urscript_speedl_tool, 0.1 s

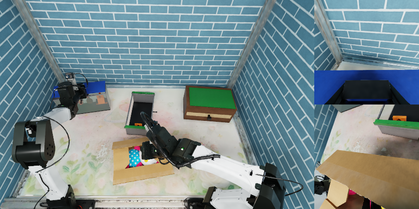R -47 689 324, -61 71 36, 79 50 35, 0. L -423 680 687, -18 29 94, 98 0 19, 56. Camera 875, 2 77 64, 100 -2 0

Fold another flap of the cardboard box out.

speedl(in_tool([0.078, -0.020, -0.021, 0.00, 0.00, 0.00]), a=5) # right
rq_move(255) # right
speedl(in_tool([-0.035, 0.001, 0.010, 0.00, 0.00, 0.00]), a=5) # left
rq_move(216) # left
